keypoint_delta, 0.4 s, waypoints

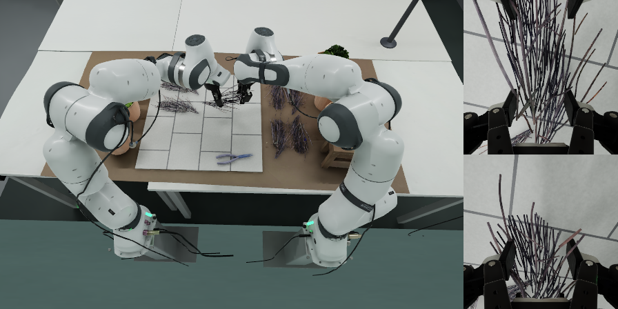R 37 931 766, -20 98 -4, 20 0 -98, 57. L -59 927 748, 20 98 4, 20 0 -98, 58. Camera 1036, 0 89 45, 100 0 0

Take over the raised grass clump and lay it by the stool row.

R499500499509501461493501540 L501498498506500473497499530
